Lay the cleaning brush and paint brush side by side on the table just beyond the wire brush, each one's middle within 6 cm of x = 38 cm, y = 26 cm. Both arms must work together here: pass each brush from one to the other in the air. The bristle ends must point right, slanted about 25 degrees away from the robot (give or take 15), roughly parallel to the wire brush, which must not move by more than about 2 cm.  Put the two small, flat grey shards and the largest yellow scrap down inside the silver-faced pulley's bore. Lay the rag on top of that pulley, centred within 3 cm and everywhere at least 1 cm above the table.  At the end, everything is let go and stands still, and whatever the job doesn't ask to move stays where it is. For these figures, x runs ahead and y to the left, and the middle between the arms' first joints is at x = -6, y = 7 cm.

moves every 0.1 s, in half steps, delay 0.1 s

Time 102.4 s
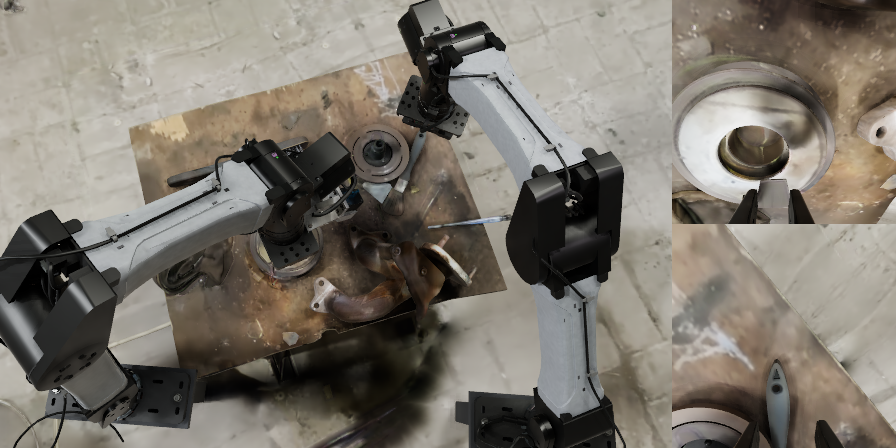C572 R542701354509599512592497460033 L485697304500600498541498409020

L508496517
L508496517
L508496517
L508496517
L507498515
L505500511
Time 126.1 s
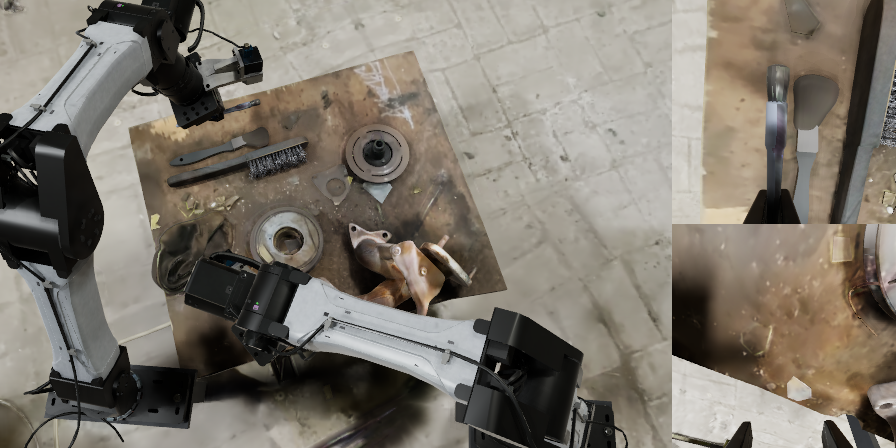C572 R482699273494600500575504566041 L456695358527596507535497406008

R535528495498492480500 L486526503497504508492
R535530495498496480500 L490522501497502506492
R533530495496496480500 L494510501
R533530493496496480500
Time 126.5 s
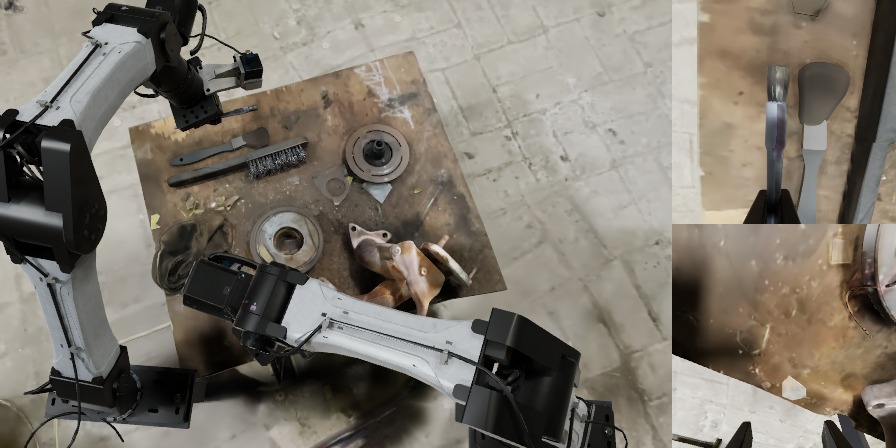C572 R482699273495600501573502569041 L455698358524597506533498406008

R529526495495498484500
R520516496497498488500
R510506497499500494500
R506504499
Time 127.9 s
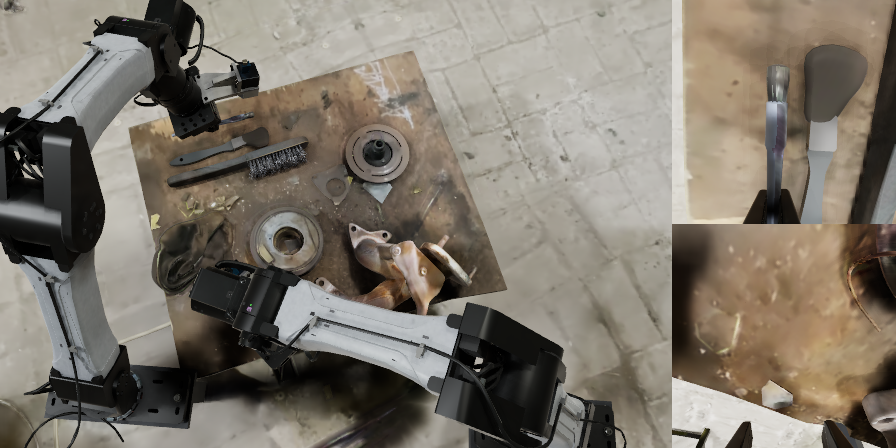C572 R487707272505600499571497570041 L453704357523597506534497406008

R492528497 L507524511505496492492
R492520497 L509520507503496494492
R492518497 L510520505501498494492
R496520496 L508520501
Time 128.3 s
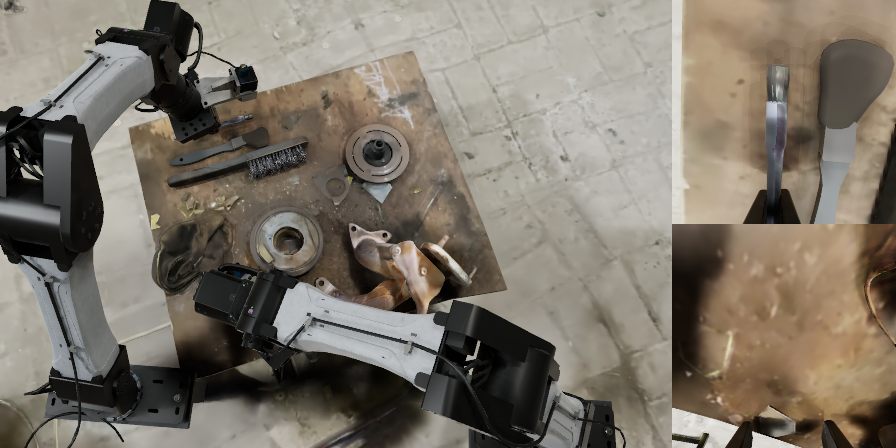C572 R486711272504600499572497570041 L452707358524597509536500407008

R498522496 L508520499
R499518494 L508516497496498496492
R499518494 L508512497496498496492
R499518494 L507510495496498496492
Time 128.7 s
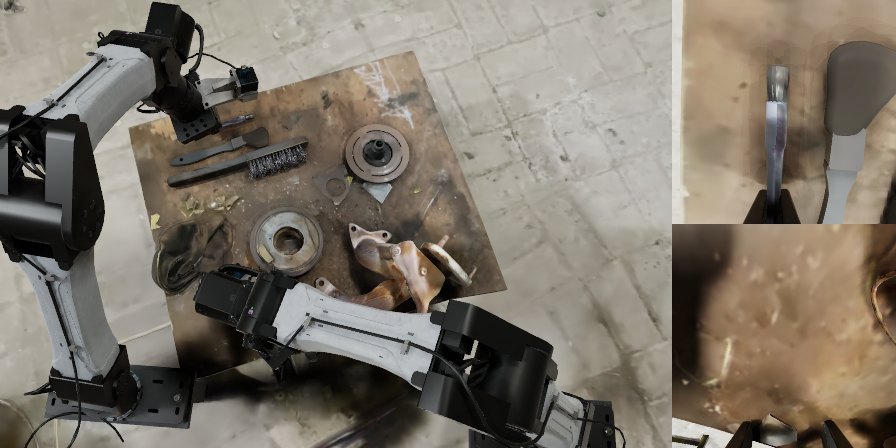C572 R486712273504600499572497570041 L452708359524597510536500407008

R499518494 L507510495496498496492
R499518494500502500468 L507510495496498496514
R499518494500500500468 L507508495496498496511
R504516496500502500482 L504496496496500498509
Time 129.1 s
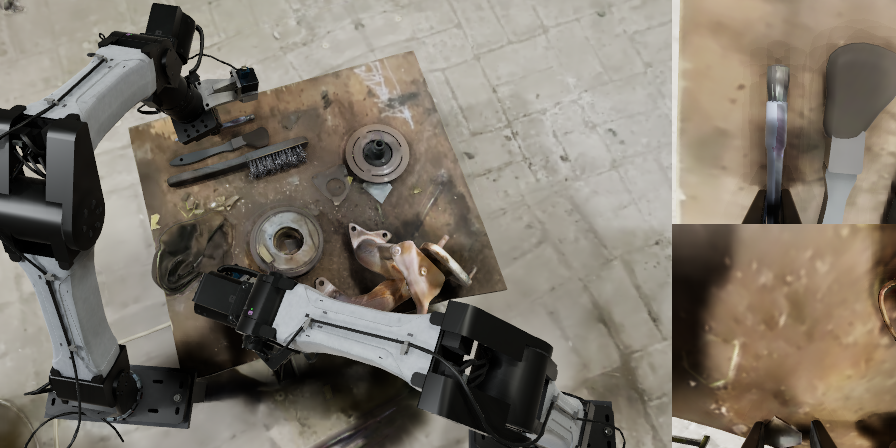C572 R485712272502600500571499570019 L453709359525596509537499407019

R508514497500502498491 L500486496
R508500497500502498491 L495462493
R508486497500502496491 L489442493
R510462505500506498490 L468428475501506506525
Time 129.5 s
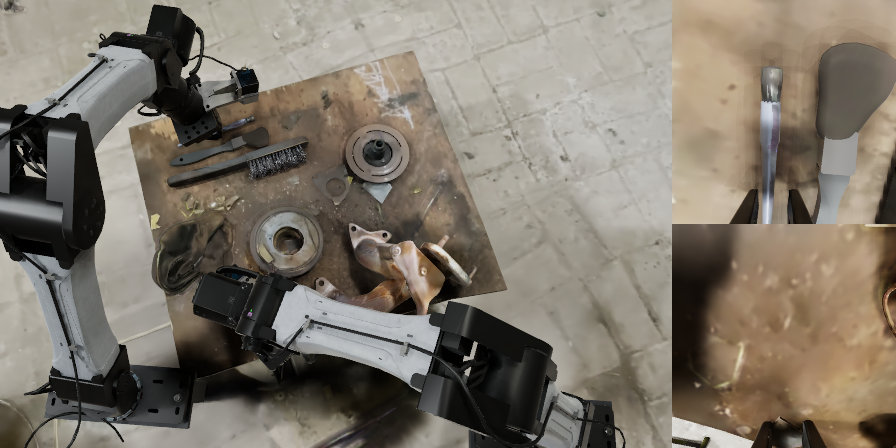C572 R485712272502600500571499570019 L453709358525596507537497407019

R507438513500508498490 L452416459503510510525
R500414546500516500490 L422420429503518516513
R493398576502524504490 L401436402500522522500
R497406616502532502490 L391464377497526528500
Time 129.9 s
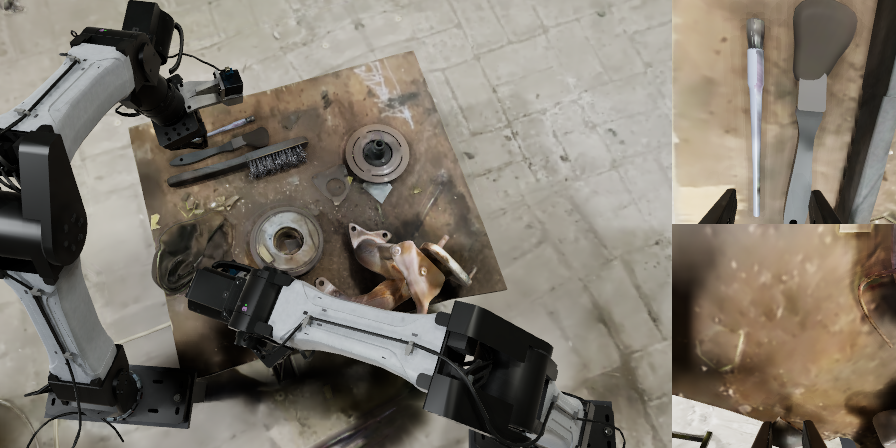C572 R484706275503600500573498568019 L446701351523597506535497406043

R512430636498536498490 L394482368495528530500
R518472632495534491490 L426494371497530530500
R523496621493532489490 L453500379499532530500
R521508580493524491490 L478500414502528526500
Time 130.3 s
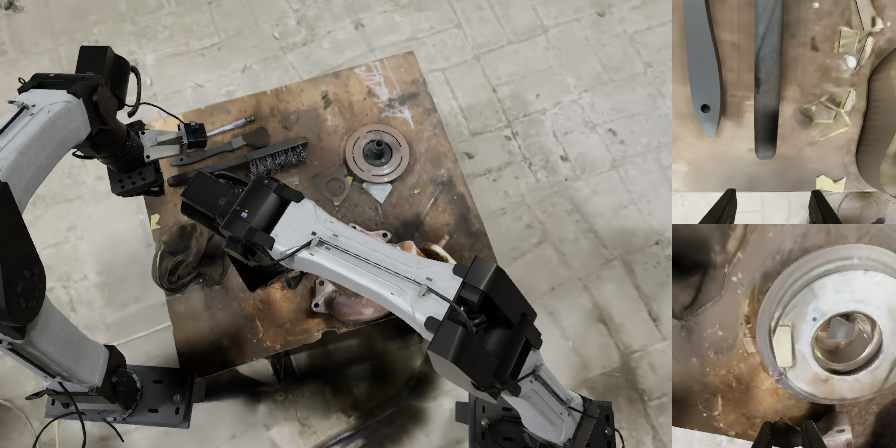C572 R481696298499600501585500553019 L432701329514599498527495404043

R516508548495518493490 L493498447504522522500
R515498515496510496490 L495492484509516515500
R506490505498506498490 L492490497509510511500
R502486502 L490486503507508509500
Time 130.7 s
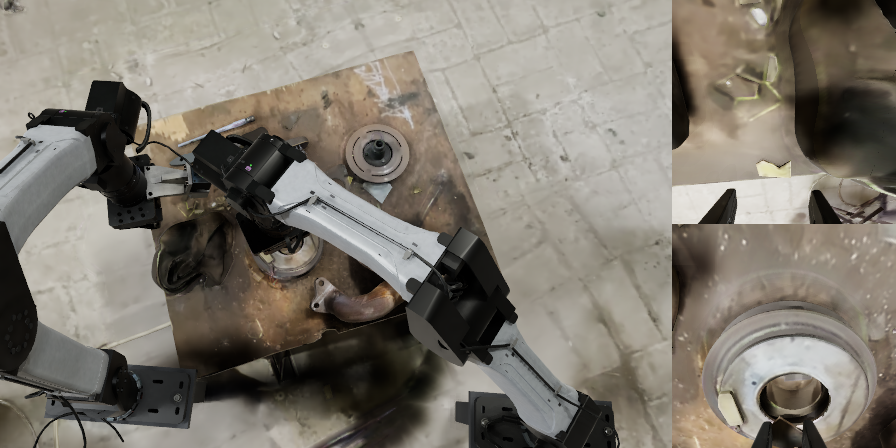C572 R484699307503600499589498545019 L432703318506600495519494402043

R500486502 L491482505507506509500
R500488500 L492482503507506507500
R500490500 L492482503505506507500
R500490502 L492486501505506507500
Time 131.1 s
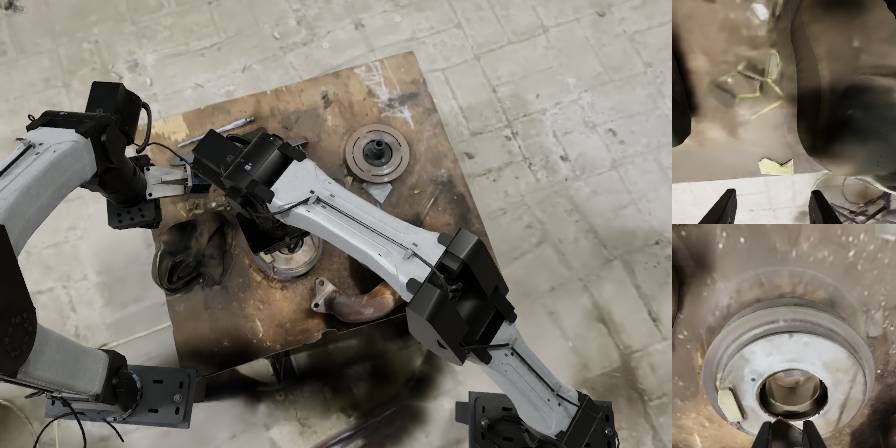C572 R484699307504600498590497544019 L431703319505600497518496402043

R498492502 L496492500502504504500
R500494500 L498496498
R500498500
hold
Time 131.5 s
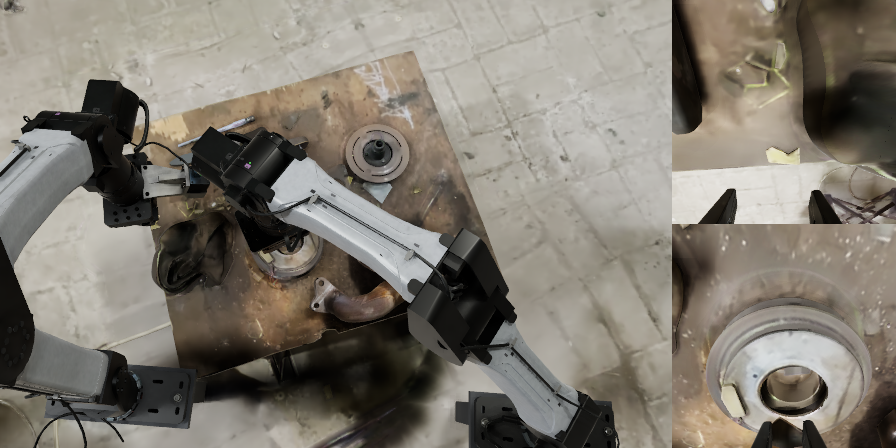C572 R484698307504600499590497544019 L430701319503600499516499401043

hold
hold
hold
hold
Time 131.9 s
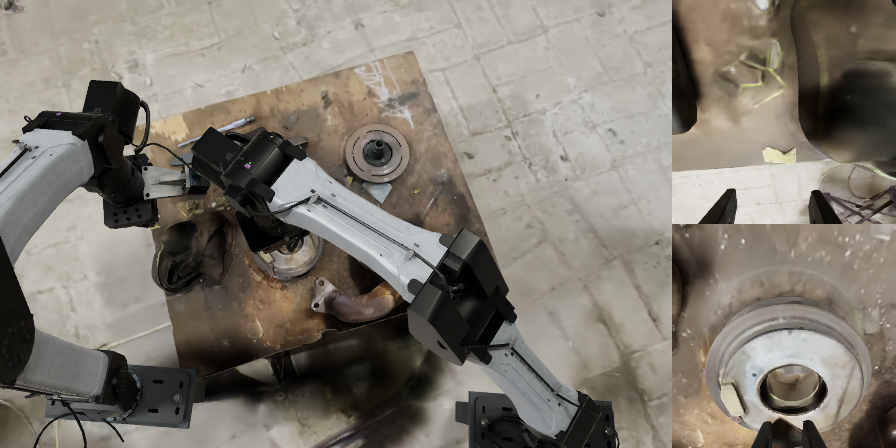C572 R484697307504600498590497544019 L430701319502600498516498401043

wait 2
R500504500 L500502502
R500508500 L500506502
R502520502 L498522500
R504532504 L496536498
R506538503 L494548495
R504536504 L495554493
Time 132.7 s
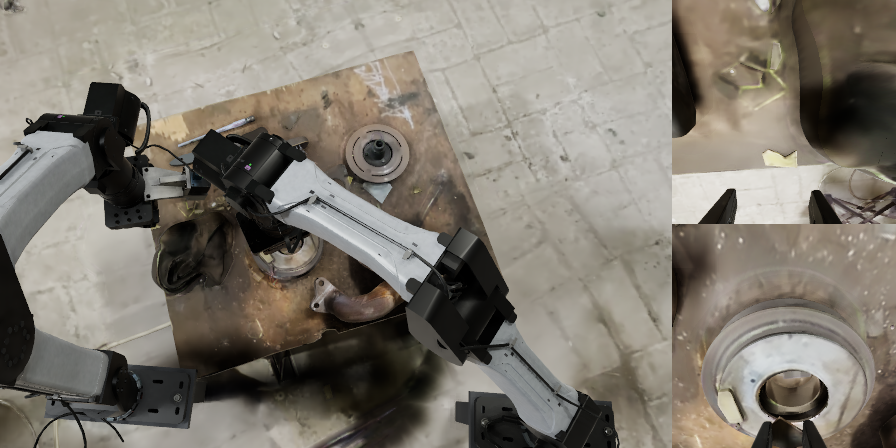C572 R484700307504600498590497544019 L430703319503600499516499401043

R501530506 L496548498
R501524506 L496542500
R501522506 L496536502
R504518504 L496536500
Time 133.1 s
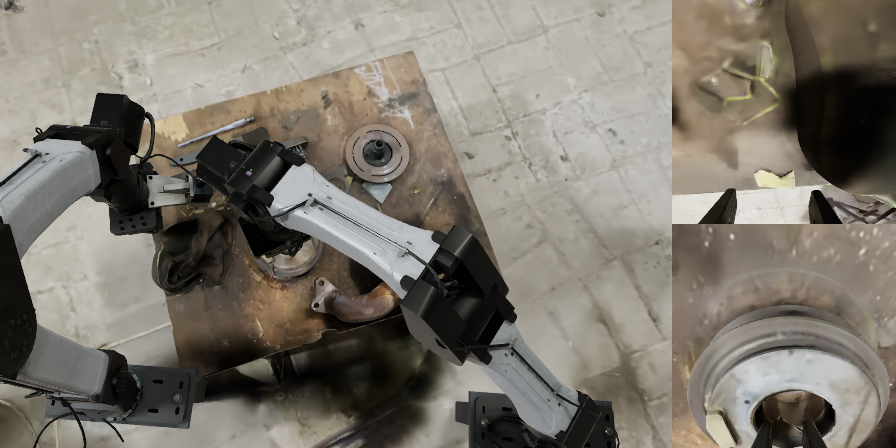C572 R484704307504600498590497544019 L430707318503600500515499401043

R504514504 L496536498
R506512503 L497534494
R506508503500500500514 L497530494
R506506503500500500507 L497528494
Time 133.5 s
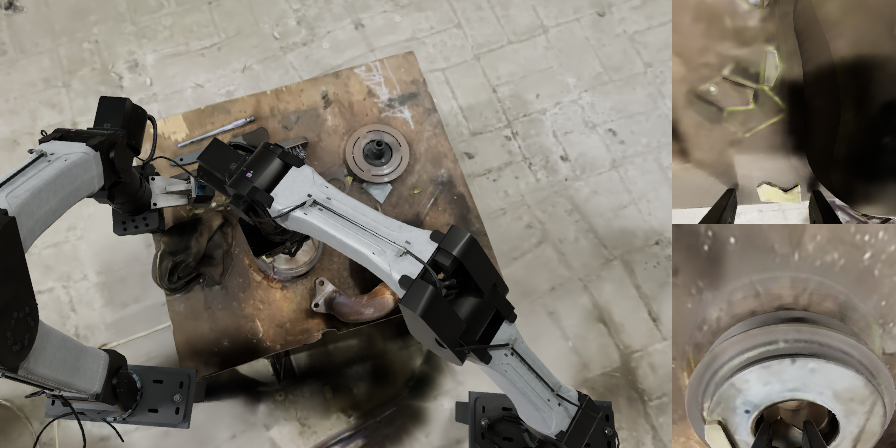C572 R484704307503600499590498544021 L430710319503600500515500401043

R508496503 L497524494
R502484500 L497522492
R510458503502502504500 L495522491496498500471
R519434508503504506500 L495522489496498500471
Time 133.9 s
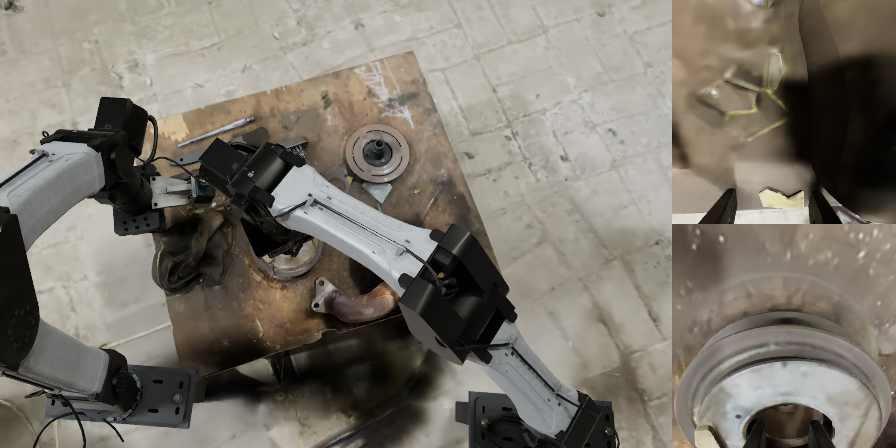C572 R485705307505600499590496543026 L430710319503600501515500401036

R549402519509508509500 L495518489496498500484
R576374527513512511500 L495514491
R605362534517514514500 L497500492
R619364541519514514500 L497484494
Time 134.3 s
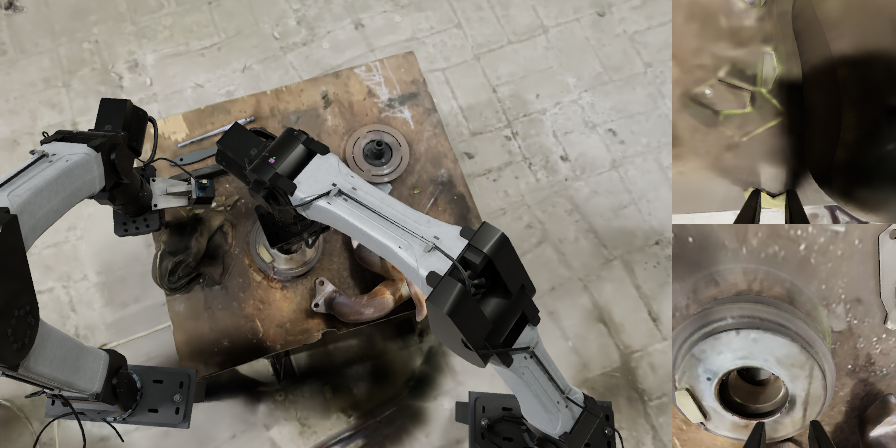C572 R492696310502600500592498539026 L430711319503600500515500401016

R632384544519512510500 L504460496
R634400545519512510500 L514436497
R639410543517510508500 L548416500500494500500
R639412541517508508500 L581410497500492500500
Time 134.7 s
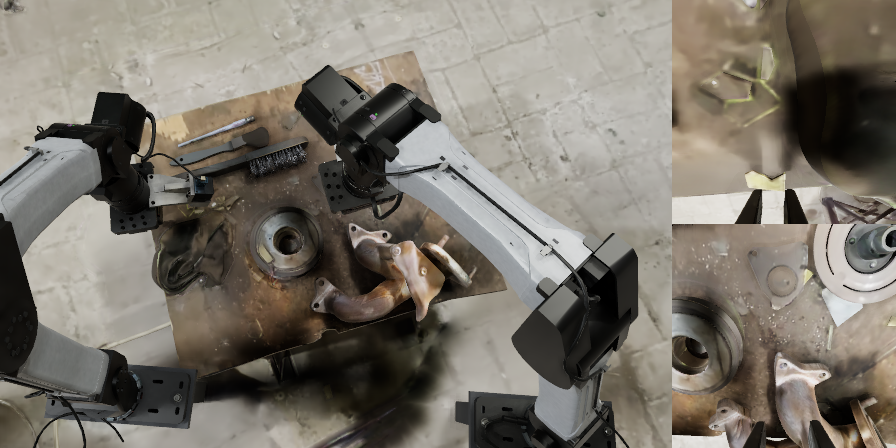C572 R516678318497600508596501527026 L432704319503600500515500401014

R637408543519508510500 L616426483496488500500
R637410537519506508500 L631442472494484501500
R632412530517506510500 L640462463494478501500
R626414528515504509500 L644478461494474501500
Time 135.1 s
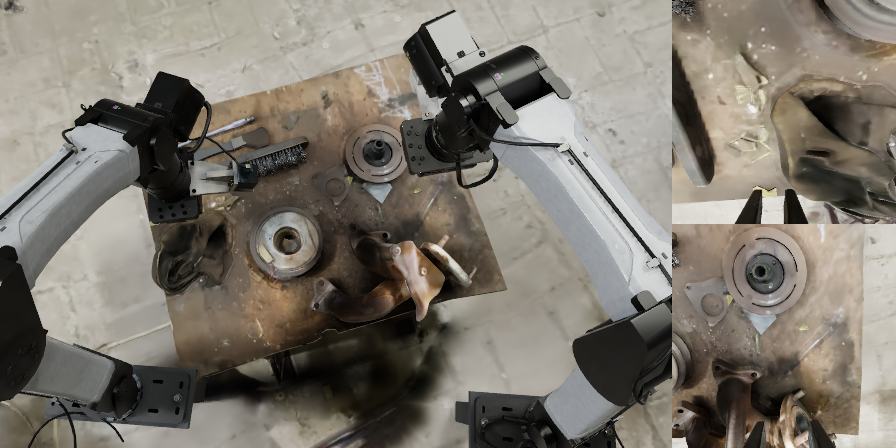C572 R537667327495598517598502518026 L451694318503600502512501401014

R602420521515502509500 L638502459492472503500
R583422520515500509500 L633518456494472503500
R546436506513496507500 L606524462496472502500
R520448500511494507500 L585524468498474502500
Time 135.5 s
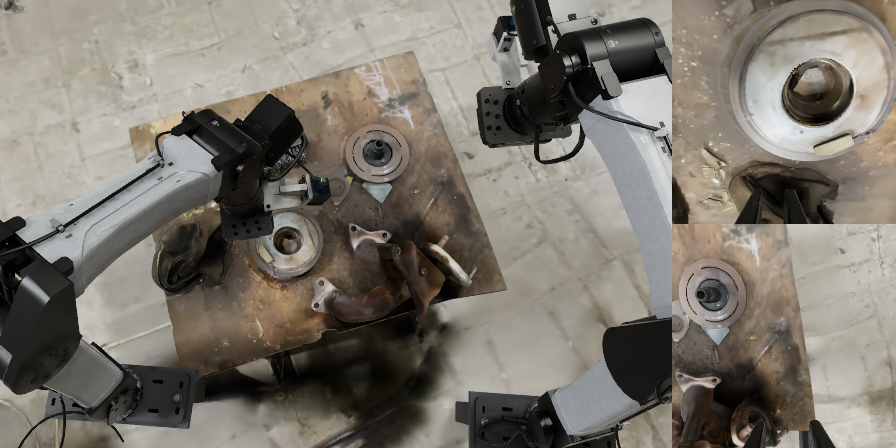C572 R556660332493597522599504511026 L475693311502600499515499401014

R501460494510494505500 L551516487500478500500
R495464493510494505500 L532510503502480498500
R496464496510496505500 L517504508502486496500
R496464496510496505500 L513502509502490496500
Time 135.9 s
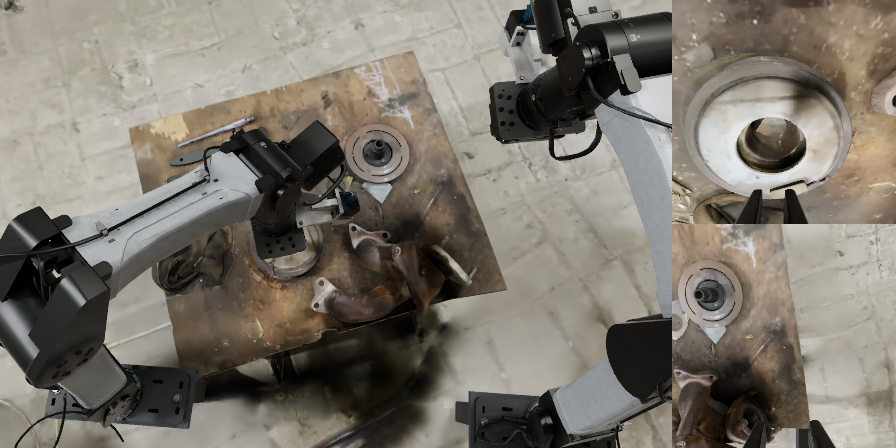C572 R557658332492597521599505512026 L483696306501600498522498403014

R496464498512496505500 L511502511502492498500
R498466498512498505500 L511502509502494498500
R498470498510498505500 L511502509
R500478500508500503500 L507504507
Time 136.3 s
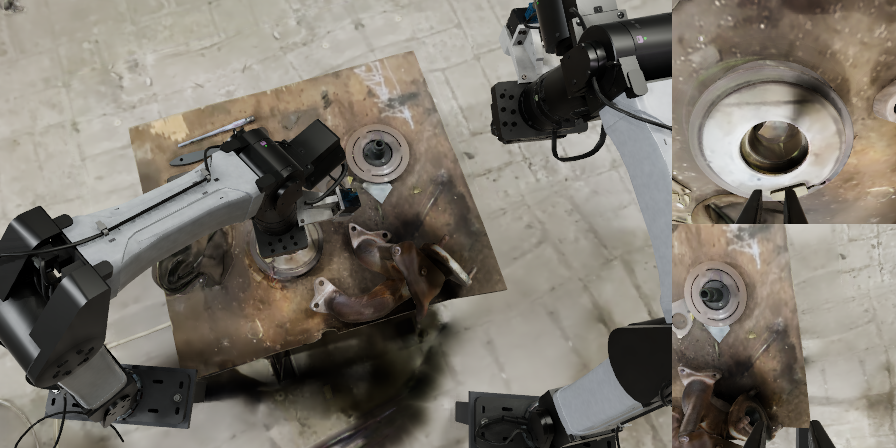C572 R557655332491597524599506514026 L483696307501600499525498403014

R500490502 L503502506
L502502504
R500504502
R500504502
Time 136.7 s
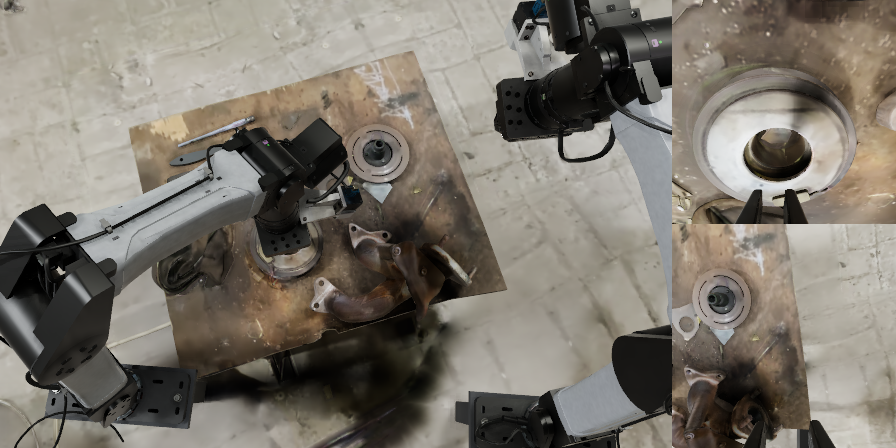C572 R557653332490596526599507514026 L484696308502600499526498404014

R500504502
R500504502
R500504502
R500504502
R500504502
R500504502
R500504502
R500504502 L496496500500496500500
R500504502 L494492501500492500500
R500504502 L471478505500472500500
R500504502 L447466511500452500500
R500504500 L406458519500428500517
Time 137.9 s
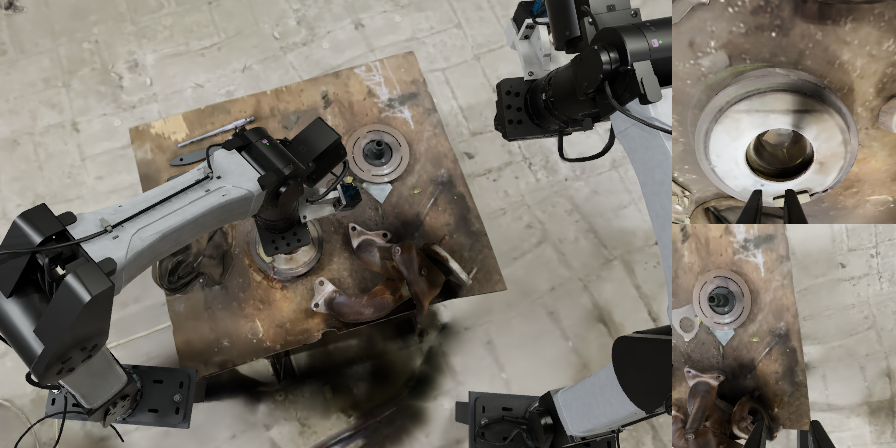C572 R557653332490596527599507514026 L483696309502600499532498405014

R500504500 L378452521500414500517
R500504500 L356470517498406500509
R500504500 L348490512496406502500
R500504500 L351514508494406501500
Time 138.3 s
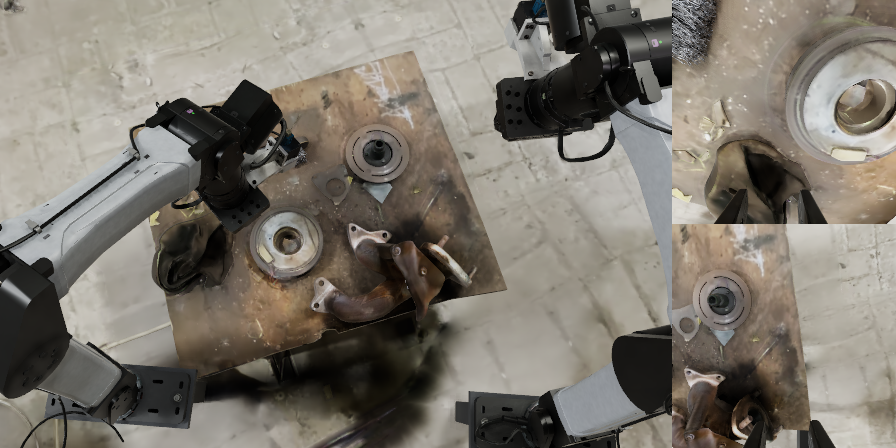C572 R557653332490596527599507514026 L465690316503600502569499428030

R500504500 L357526509496408502500
R500504500 L374540513498408500500
R500504500 L388548516502410498500
L420546515504424498500
